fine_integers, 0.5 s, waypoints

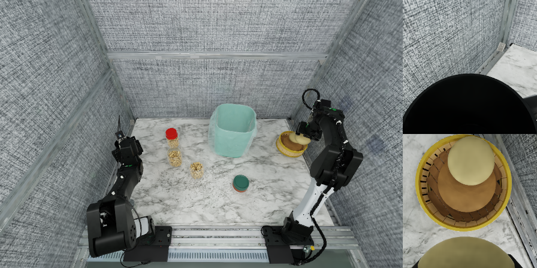R 438 -476 184, 31 -14 -94, -45 -89 -1, 60. L 362 456 200, 74 57 -36, 59 -80 -6, 79. Camera -121 71 876, 64 0 -77, 0 -100 0
43778,-47559,18448,29449,-7019,5187,6014,36209,45627,19954,-22074,-6828,-14756,7915

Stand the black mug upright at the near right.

43781,-47484,20227,29165,-6803,5851,4569,36589,45196,23342,-21441,-6818,-15916,5508
